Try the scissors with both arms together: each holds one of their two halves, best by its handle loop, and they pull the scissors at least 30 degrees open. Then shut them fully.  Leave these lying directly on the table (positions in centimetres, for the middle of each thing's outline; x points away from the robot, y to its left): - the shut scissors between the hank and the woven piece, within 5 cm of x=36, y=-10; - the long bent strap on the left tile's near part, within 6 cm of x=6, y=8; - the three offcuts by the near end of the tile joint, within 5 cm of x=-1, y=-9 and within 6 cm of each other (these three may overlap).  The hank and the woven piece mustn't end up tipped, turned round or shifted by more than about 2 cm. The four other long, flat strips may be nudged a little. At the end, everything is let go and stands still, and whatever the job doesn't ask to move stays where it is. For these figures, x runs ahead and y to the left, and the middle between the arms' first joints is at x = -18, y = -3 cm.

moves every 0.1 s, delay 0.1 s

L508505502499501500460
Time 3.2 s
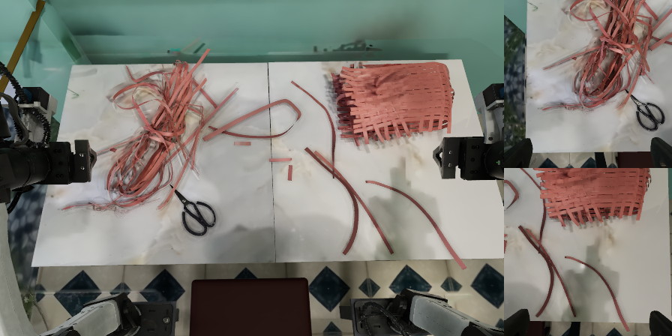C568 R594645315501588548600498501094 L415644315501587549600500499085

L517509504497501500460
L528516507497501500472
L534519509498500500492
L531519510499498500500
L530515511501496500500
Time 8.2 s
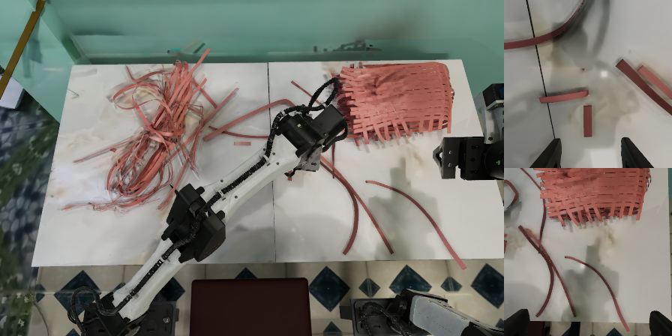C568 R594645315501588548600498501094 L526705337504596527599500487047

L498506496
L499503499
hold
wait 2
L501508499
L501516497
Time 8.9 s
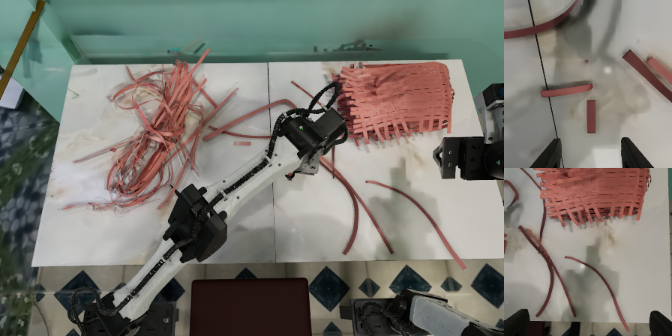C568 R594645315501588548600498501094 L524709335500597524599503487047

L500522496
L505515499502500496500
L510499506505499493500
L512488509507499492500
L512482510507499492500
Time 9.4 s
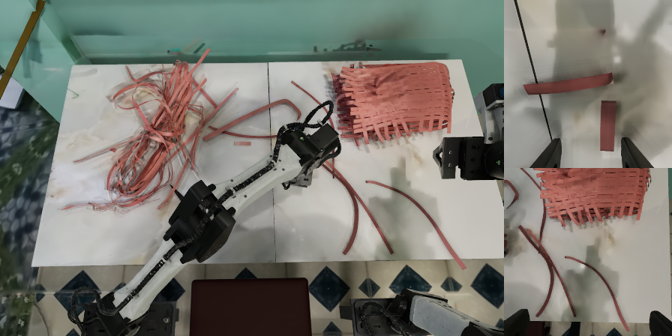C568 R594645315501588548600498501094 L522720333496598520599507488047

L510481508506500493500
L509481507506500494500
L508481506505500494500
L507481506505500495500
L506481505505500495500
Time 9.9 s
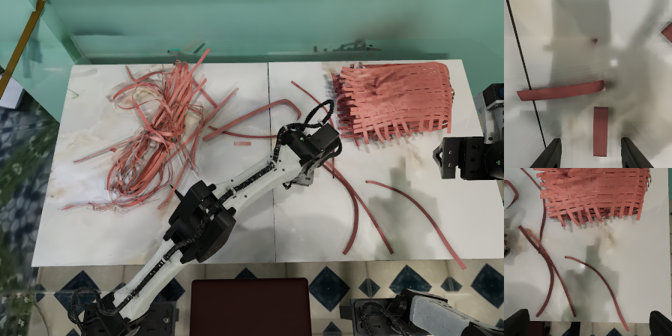C568 R594645315501588548600498501094 L523720333497598521599505488047

L506487505505500495500
L505493504504500496500
L505498505503500497500
L503504504
L502506503
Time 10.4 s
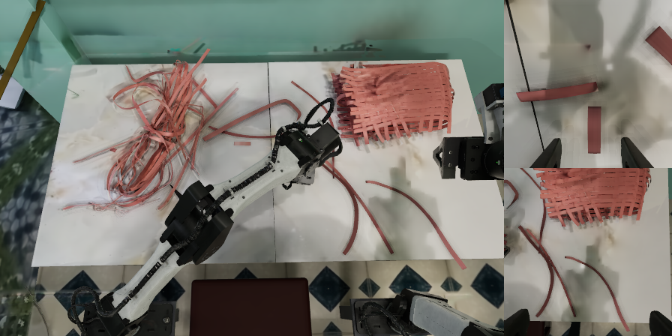C568 R594645315501588548600498501094 L524718334501597524599502488047

L500509502
L501508502
L501509502
L501508502
L500509501
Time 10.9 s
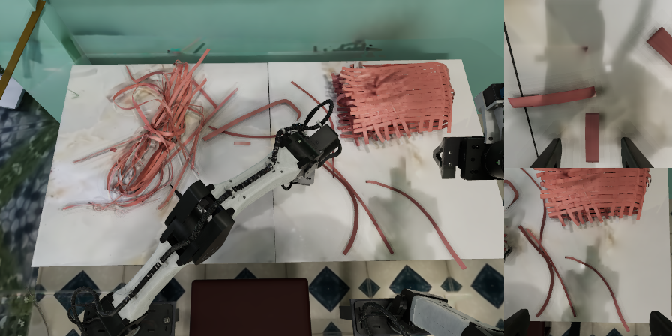C568 R594645315501588548600498501094 L524720334502597524599501488047

L499509501
L499509500
L498509500
L498509500
L498509500
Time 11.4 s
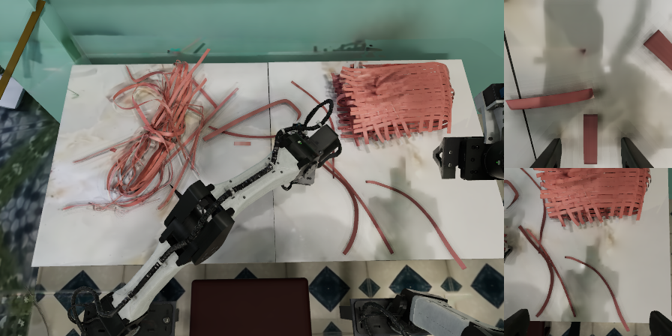C568 R594645315501588548600498501094 L525720334502597525599501488047

L498509500
L498509499
L498508499
L498508499499500501495
L498508499499500501495
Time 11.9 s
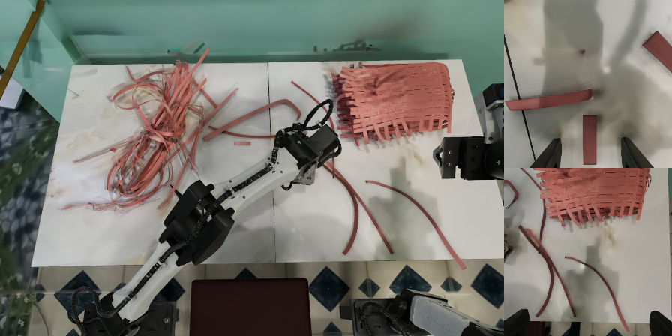C568 R594645315501588548600498501094 L525720334503597525599500488044

L497508499499500502494
L496508499499500502494
L495508499499500502494
L495508499499500502494
L496508499498500502494
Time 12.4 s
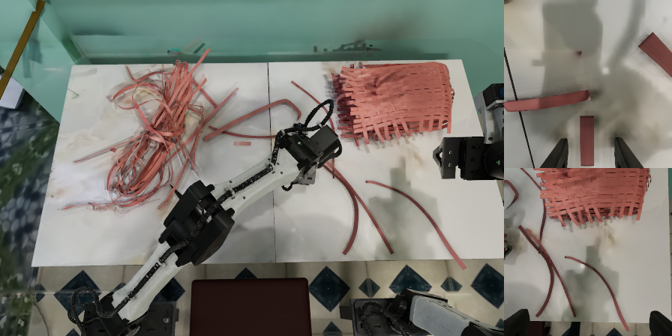C568 R594645315501588548600498501094 L525720335504596526599500488035

L496508498498500502494
L496508498498500502494
L496508498498500502494
L496508498498500502494
L497508498498500502494
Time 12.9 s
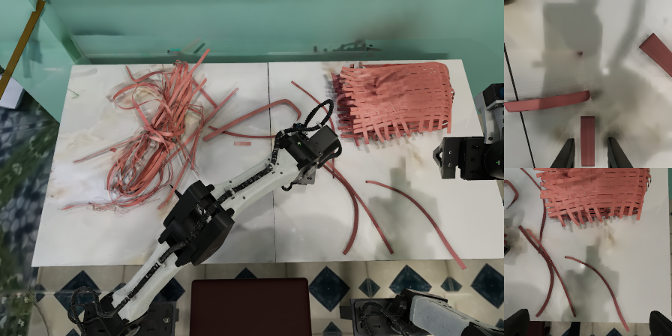C568 R594645315501588548600498501094 L525720335503596526599500488023

L497508498498500502494
L497508498498500502494
L497507498498500502494
L498507498498500501494
L499507498498500501494
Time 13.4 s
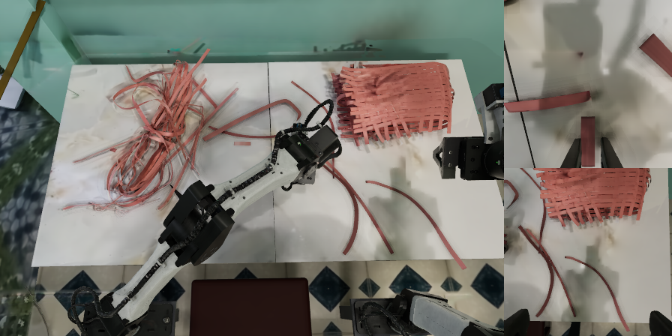C568 R594645315501588548600498501094 L525720335503596526599500488014

L499507498498500501495
L499507498499500501495
L499507498499500501495
L499507498499500501495
L498507497498500501495
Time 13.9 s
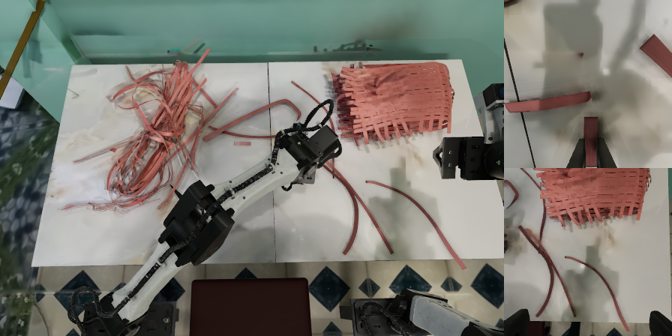C568 R594645315501588548600498501094 L525720335503596527599500488009

L498497497498500502507
L498487497
L499472498
L499457498
L499453499
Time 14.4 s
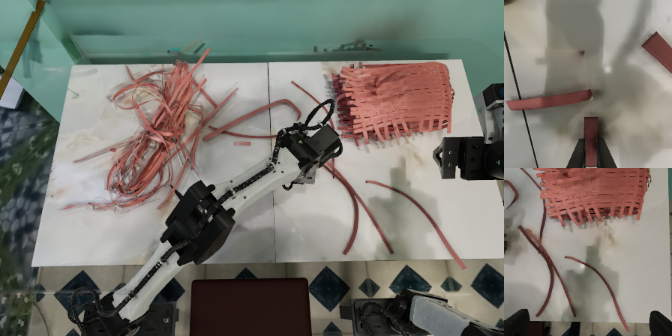C568 R594645315501588548600498501094 L525716335501597525599502488009

L500460500
L497474499
L497481499
L500482501
R492506503498493498495 L502481502502500497500
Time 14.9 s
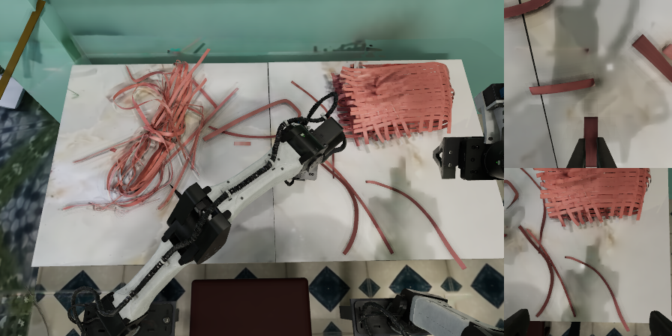C568 R594645315501588548600498501094 L524713334500597523599503488009

R485512505496485496495 L503481503503500497500
R475521509495480495494 L504481495502507497500
R469528512494478494494 L504481487502513497500
R473525511495482495494 L503481485502514497500
R474523513497483494494 L507476477504518495500
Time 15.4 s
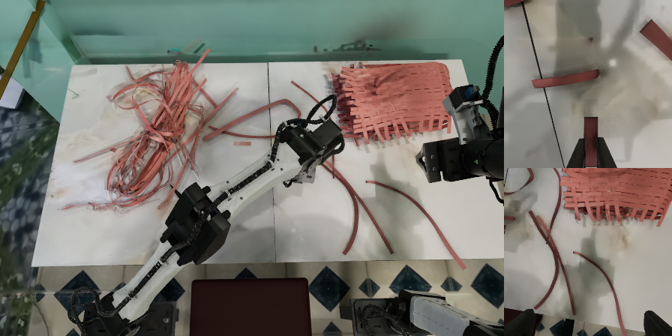C568 R584652318494591541597496523084 L521714330497598519598507482009

R474523514498483493494 L514471472506521493500
R477521513498485494494 L515472474506520492500
R476523514497484494494 L517474473506521491500
R476525515497484493494 L516479472506521491500
R477523512497485493494 L512482475505519493500
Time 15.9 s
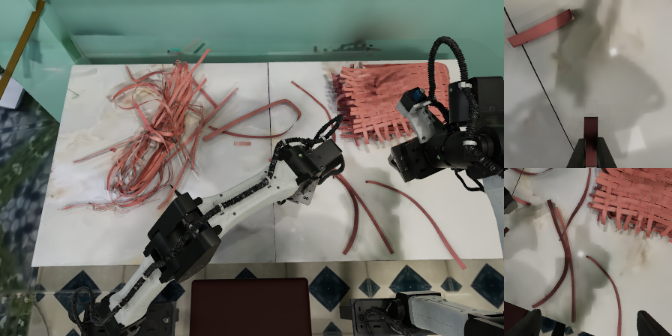C568 R572661323490593534589493545071 L521712316502598518591505460009

R475525512497484493494 L514481472505520492500
R475525513497483493494 L515481470506521492500
R478522511497485494494 L512482473505519492500
R476525512497484494494 L514483471505520492500
R474526512497483493494 L514485469505521491500
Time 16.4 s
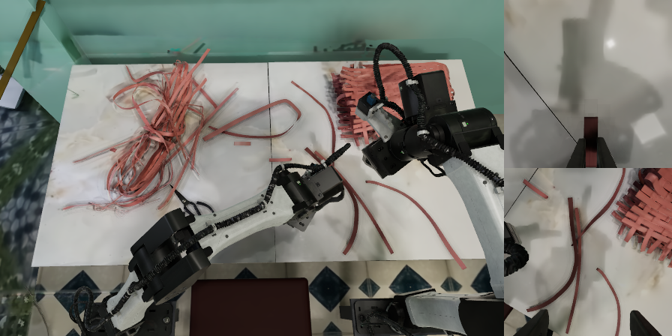C568 R563669327489595528579491561062 L522711304507598517582504443009

R476523510497484494494 L511486472504519492500
R474525511496483493494 L512490471504520492500
R474524512497482493494 L514493472504521491500
R476519512498484494494 L512494476504519492500
R473517514499483495494 L512497480503520492500
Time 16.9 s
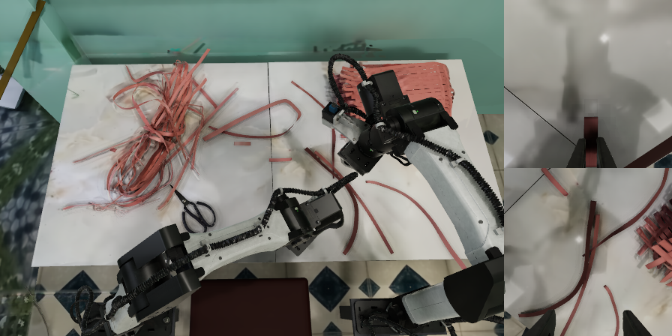C568 R552680331490598518563492577051 L521714291510599514567504426009

R472516515499482495500 L514498487503521491500
R475514514499483495500 L512498491503519491500
R473519513498482495500 L512497495504514491500
R472520513497481494500 L513496497504510491500
R475517512498483495500 L512494498504507491500
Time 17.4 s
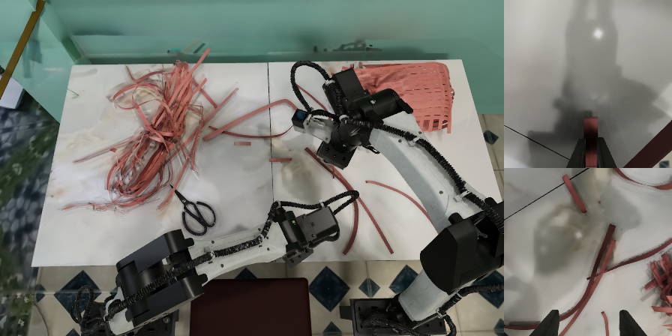C568 R541688336490599513546493589047 L522719287513599511555502416009

R473519510497482494500 L511494499503505492500
R474521508496481493500 L510494499503504493500
R477518508496483494500 L509495499503504493500
R477522505495483493500 L508496498502504494500
R480522502494483492500 L507497498502504495500
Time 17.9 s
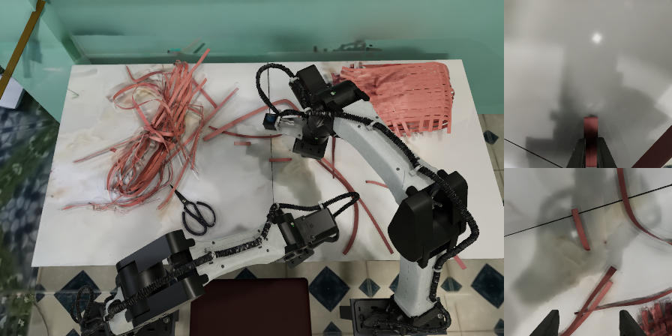C568 R529696343492599510526493596047 L523720288516598512554502416009

R481520501494483492500 L506498497502504495500
R489515497494487493500 L505497497502503495500
R494513494493489493500 L505497497502503495500
R496510494493491493500 L505497497501503496500
R495511495494491493500 L504497497501503496500
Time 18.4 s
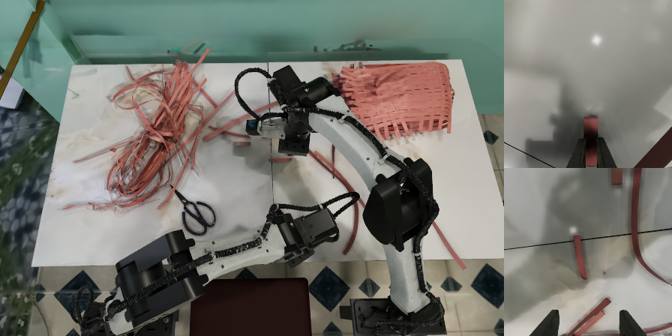C568 R522701347493600507511494599047 L523720288517598512553502415009

R496513492493491493500 L504497497501503496500
R498512490493492493500 L504497497501503497500
R499510491494493493500 L504497497501503497500
R500509491494494494500 L503497497
R500510491494494494500 L501497498
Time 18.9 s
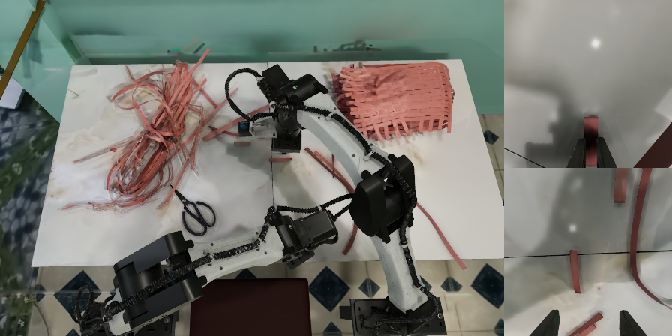C568 R518705348495600505503496600047 L524720287520597513551501414009

R500510491494494494500 L500497500
R502509490494496494500 L500497501
R504507489494497494500 L500497501
R506505488495498494500 L500497501
R506504489495498494500 L500497502
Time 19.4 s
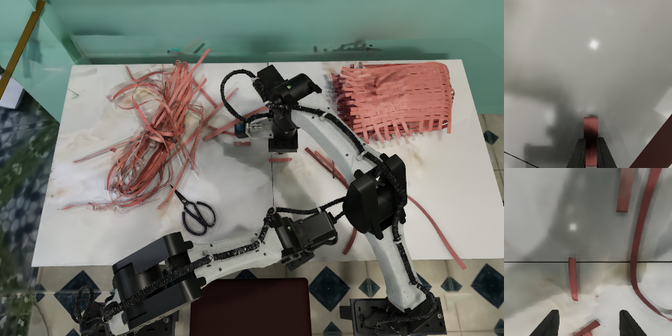C568 R517706349496600504500496600047 L525720287521597512550500414009

R506505489495498495500 L500497502
R506505489495498495500 L500497502
R505505490496498496500 L500498501
R504504493497499496500
R503502496498499498500
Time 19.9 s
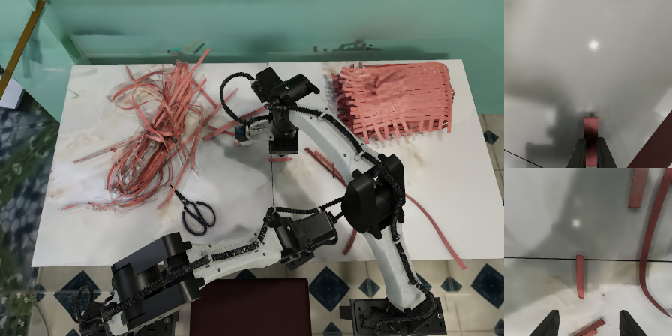C568 R517707347499600500498500600047 L525719287521597513550500414009

R502501498
hold
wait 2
R502507500
R504515499500501500500
R505520498
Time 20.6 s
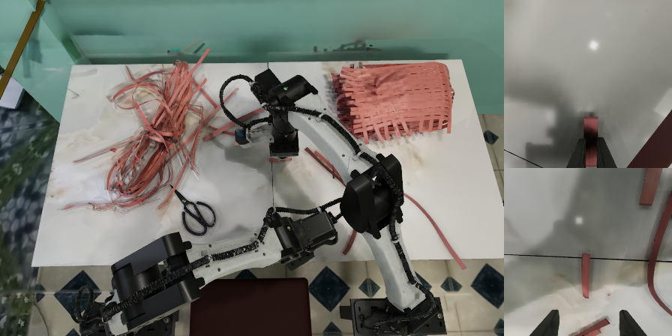C568 R519710345502600497497503600047 L525719287521597513550500414009

R503517501503502502500
R500507506505502504500
R498499509507503505500
R495488512508502505500
R495485510507502505500
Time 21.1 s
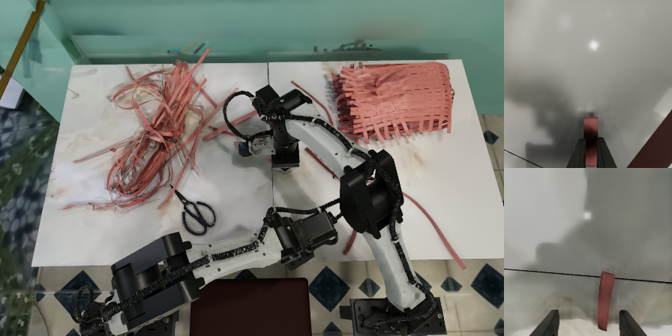C568 R520719342504600493498507600047 L525719287521597513550500414009

R496482509507502505500
R496482509506502504500
R496482508506502504500
R497482507506502504500
R497489507506502504500
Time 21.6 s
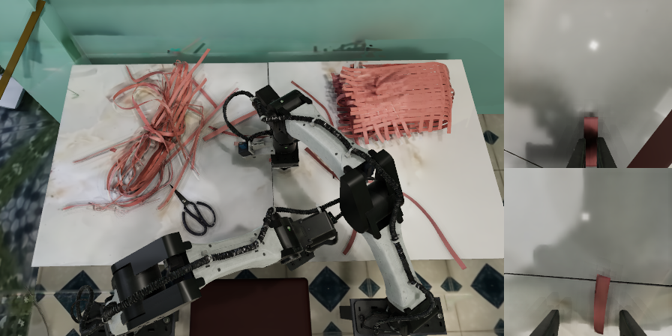C568 R520718343503600495497505600047 L525719287521597513550500414009

R498498505504502503500
R499508503
R500516501
R501517500
R501518500
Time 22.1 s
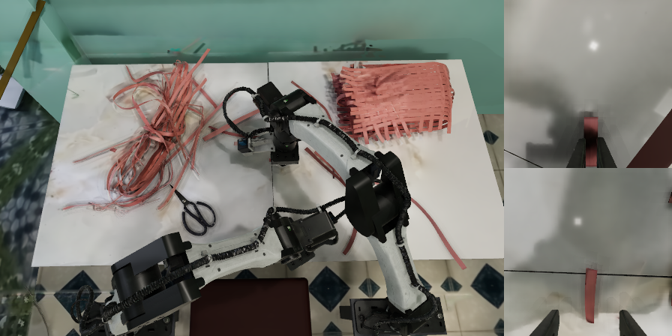C568 R519717344500600500497500600047 L525719287521597513550500414009

R501515500
R501515500
R501516499
R502517499
R502517499
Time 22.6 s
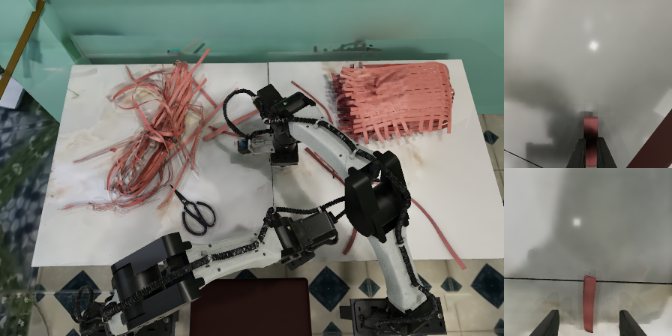C568 R519719345499600501497499600047 L525719287521597513550500414009

R502515499
R502515498
R503514498498502499500
R503514497497502498500
R503513497497502498500
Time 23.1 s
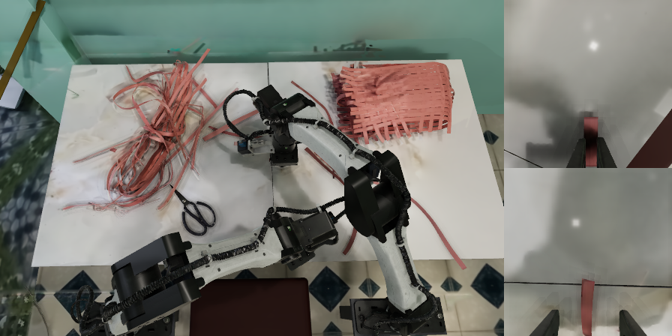C568 R519719345499600501497499600047 L525719287521597513550500414009

R502512498498502499500
R502512498
R502512498
R502510498
R502509499
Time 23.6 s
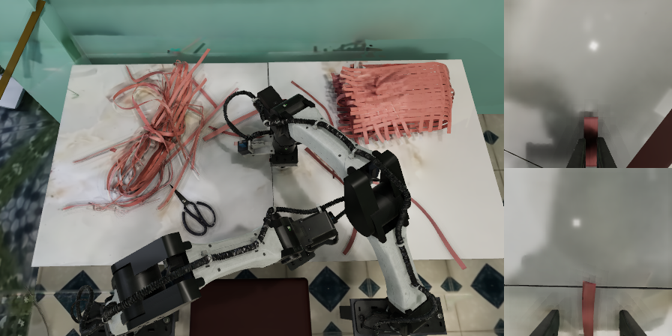C568 R519720345499600501499499600047 L525719287521597513550500414009

R502508499
R502506499
R502506499
R502506499498500499495 L500500500500500500514
R502506499498500499495 L500500500500500500511
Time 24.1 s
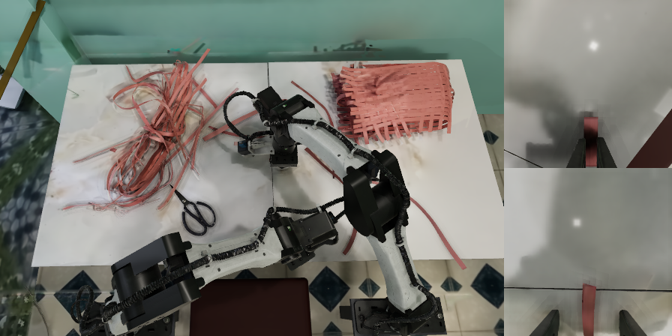C568 R519721344499600500499500600045 L525719287521597513550500414014

R502506499499500499494 L500500500500500500506
R501506500499500499494
R501506500499500499494
R501506501500499499494
R501506501500499499494
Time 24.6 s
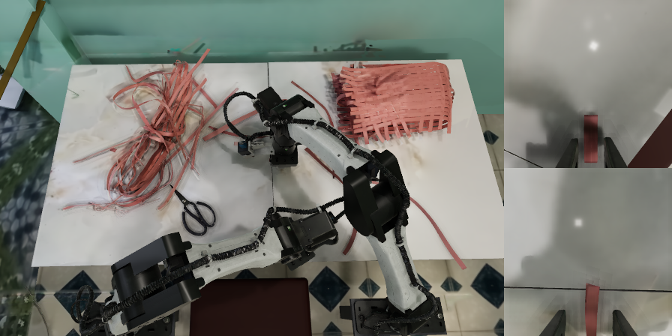C568 R519721344499600500499500600035 L525719287521597513550500414020

R501506501499500499494
R501506501500500499494
R501506501500499499494
R501506500499499499494
R501506500500499499494
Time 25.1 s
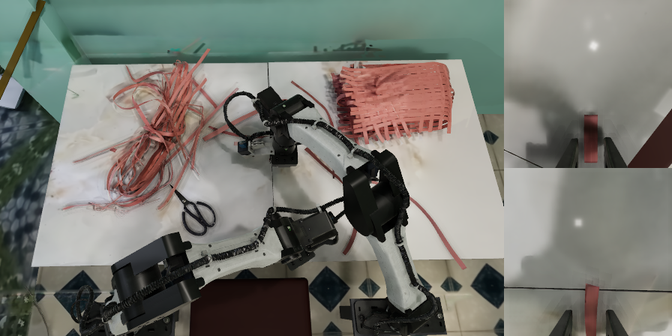C568 R519721344499600500499500600025 L525719287521597513550500414020

R501506500500499499494
R502506500500499499494
R502506500499499499494
R502506500499500499494
R502506500499499499494
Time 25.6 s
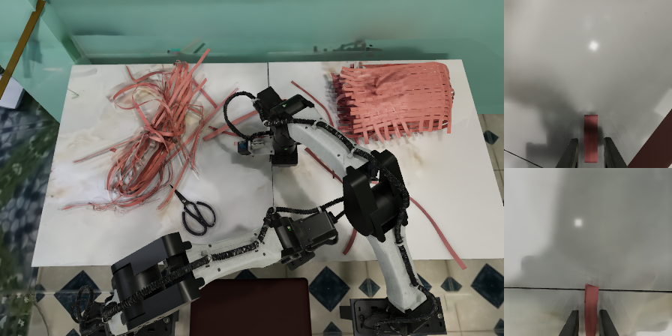C568 R519721344499600500499500600014 L525719287521597513550500414020

R502506500500499499495
R502506500500499499495
R502505500499500499495
R502506499499500499495
R502506499499499499495
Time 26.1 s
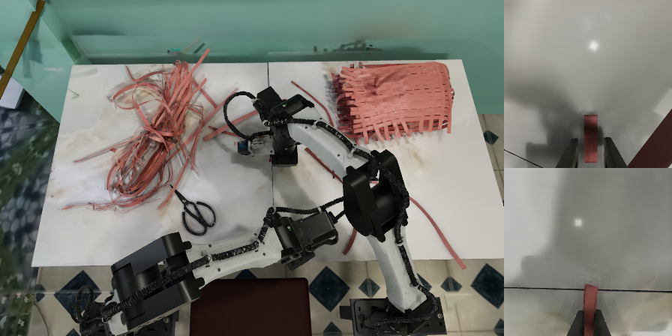C568 R519721344499600500499500600008 L525719287521597513550500414020

R502506500499499499495
R502496499499499499507
R502485499
R501468500 L498484499
R502452500 L497467498
R502453499 L489456497500500498500
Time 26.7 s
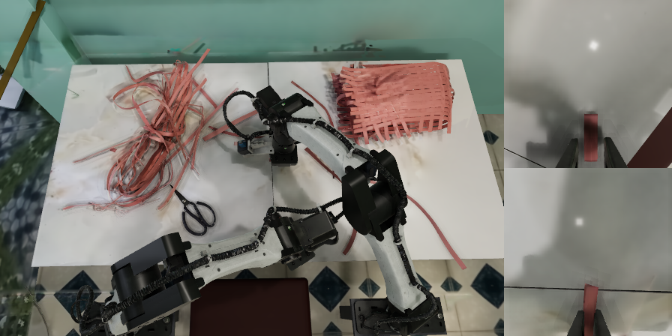C568 R518719345500600499499501600008 L524717287520597512550500414020

R502460497 L480454496501501496500
R504472493 L475465494500501497500
R503475494 L464481494500502499500
R501475496 L456493496498503501500
R500475498 L450497496498504500500
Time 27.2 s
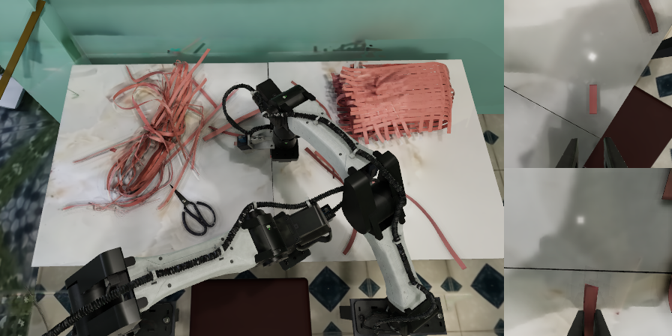C568 R519714344502600497500503600008 L515699286529594516551499414020

R500477499 L466498497499504500500
R499479499 L468497497499505498500
R499483499 L467498497499506498500
R499485500502500502500 L457499498499506498500
R498487502503500502500 L469499498500505498500
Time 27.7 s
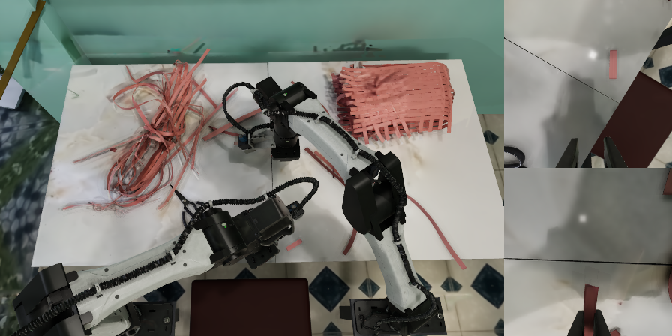C568 R520711344502600497499503600008 L502694287532593516551498414020

R498490495502496502500 L470498497500506497500
R499494488501493501500 L467502496499507498500
R500498480500490500500 L457502498498506498500
R499504485500492500500 L469502497498506498500
R496507478501491500500 L471502497498507498500
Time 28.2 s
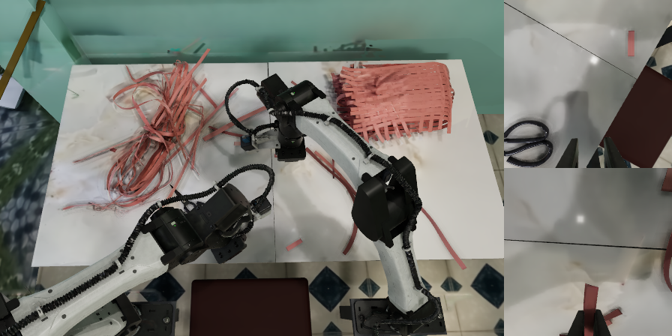C568 R522705340501600498494502600008 L488689290538591519551497414020

R495509470501490501500 L468504498498508498500
R496507459501489500500 L459504501498508497500
R493504474502491502500 L471504498498507498500
R492505475503492503500 L475504498498509497500
R494510472502491502500 L475506499497510497500
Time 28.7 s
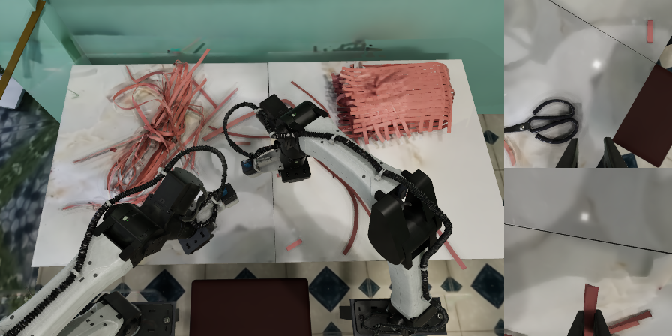C568 R522703326501600498482502598008 L475686294542588519549496413020

R498514460501490500500 L465505505497509496500
R494511469501491501500 L474505501498509497500
R494510470502491502500 L478504501498511495500
R495511468502492502500 L479501505499512494500
R499514459501490501500 L472499512499510493500
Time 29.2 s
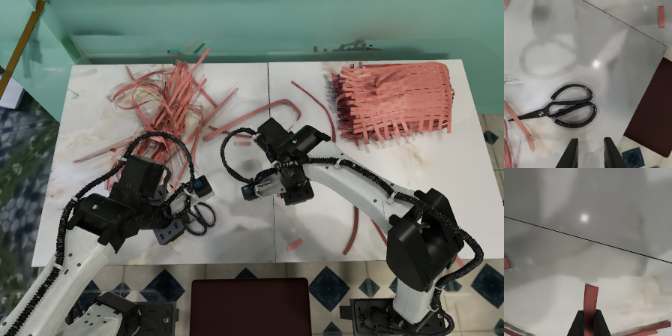C568 R522704311501600498471502596008 L461685300545587519548494413020

R496512468501492501500 L482499510499510494500
R495515471501492501500 L485499512500511493500
R496519470501492501500 L482499515500511492500
R499524462500490500500 L475499522500509491500
R497519472501492501500 L485501515500509492500
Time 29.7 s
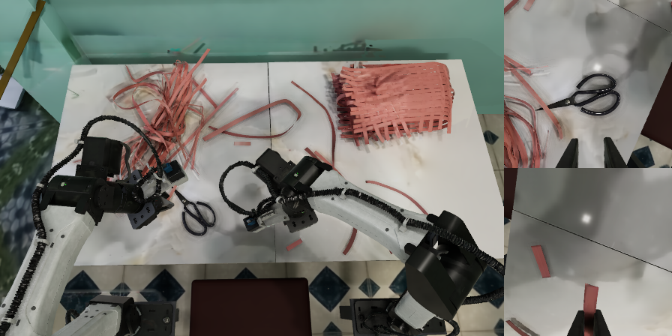C568 R522707296502600498459503591008 L449684309549585519546494411020

R496519483501493502500 L488501514500510492500
R495523489501493502500 L486500516499510491500
R497528487501491501500 L478499524499508490500
R497524488501492501500 L484502516499506491500
R496520493501494501500 L489502510499507491500
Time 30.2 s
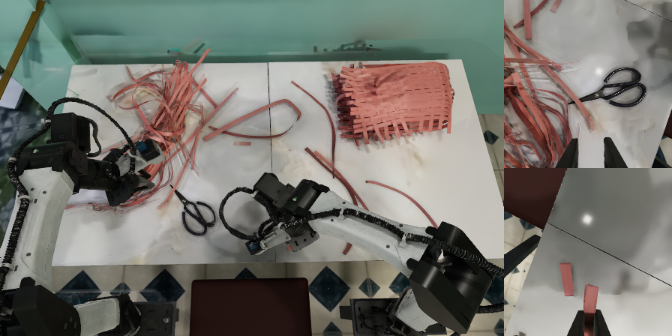C568 R522712291502600498452502588008 L440683319553582519542493409020

R496516498501497502500 L493501508498507491500
R497516498 L490501512498506491500
R499517497 L491503510498505491500
R499516497 L494504505497504492500
R499516497 L497504503497504492500
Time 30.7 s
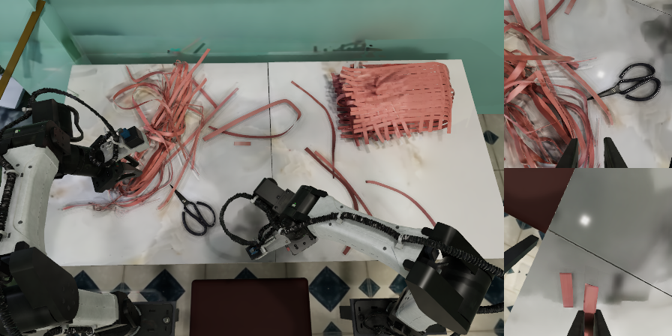C568 R521713292500600500450500587008 L435682324557581518538494408020

R500516496 L499504503497503492500
R501516496 L500505502496503492500
R501518496 L503506499496503492500
R500520496 L504505498496502492500
R501520496 L505506496496502493500
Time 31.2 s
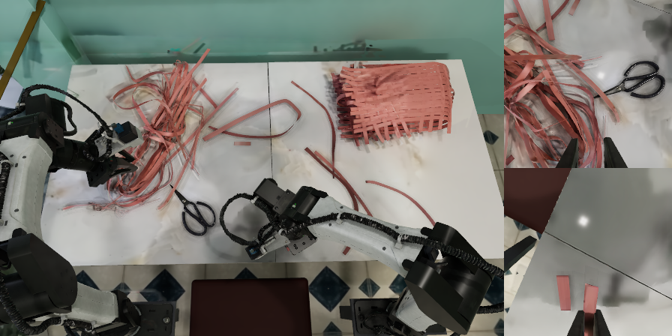C568 R521714292499600501450499587008 L433681326558580517536494407020

R501521495 L505506497496501493500
R501522495 L505506497496501493500
R501521495 L505506497496501493500
R501520495499499497500 L504505498497501494500
R502519495498499497500 L503503498498501496500
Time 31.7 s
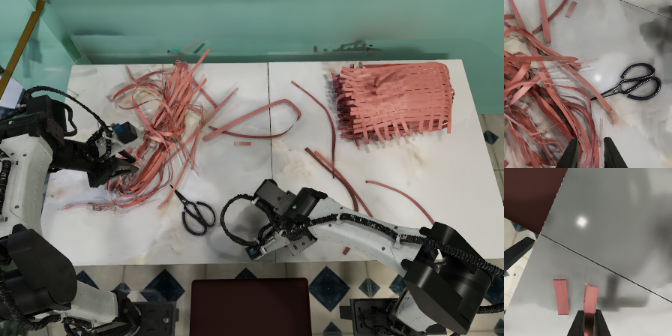C568 R521715292498600501450498587008 L434682326562577515535490407020

R502519494498499497500 L502501498
R502519494498499497500 L501501498
R502519494498499497500
R503517495498499497500
R502512497 L500502499
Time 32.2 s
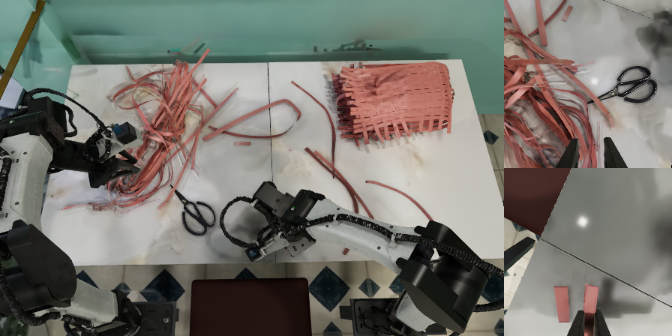C568 R521718291500600500449500586008 L434682325563576514534489407020

R500505499
hold
hold
hold
hold
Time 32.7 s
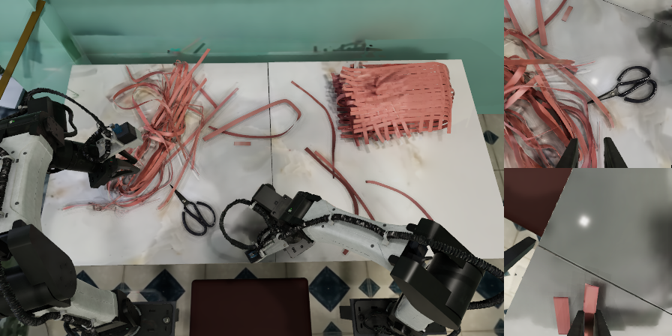C568 R521720291500600500449500586008 L434682325563576514534489407020

hold
hold
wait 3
R501500500500500500514
R501500500500500500512
R501500500500500500507
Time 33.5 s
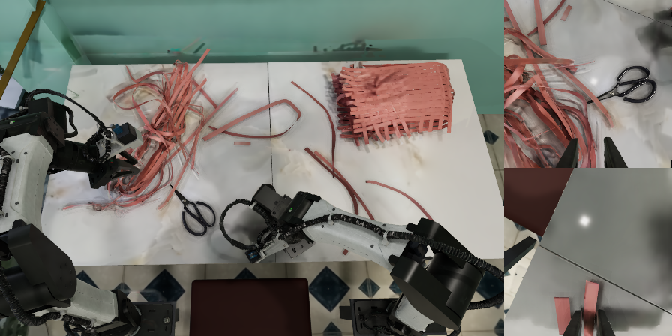C568 R521720291500600500449500586020 L434683325563576514534489407020

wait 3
R500485500
R500471500
R495459501500507504500
R487448503502514510500
R475452504503520515509
